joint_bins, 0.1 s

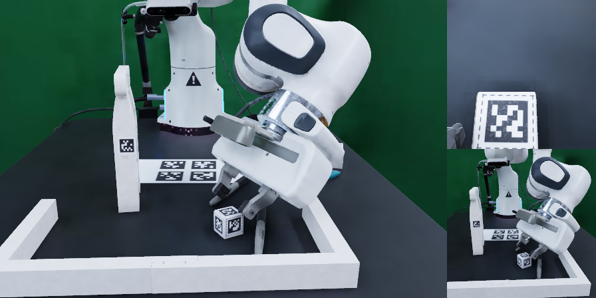R joints 34 36 -22 -125 -68 146 8, 533 41 43, 29 -64 -72, -91 -42 1, 57. Camera 1059 -27 279, -95 9 -30, 10 100 1

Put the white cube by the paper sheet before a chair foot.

128 129 128 128 128 128 128 183
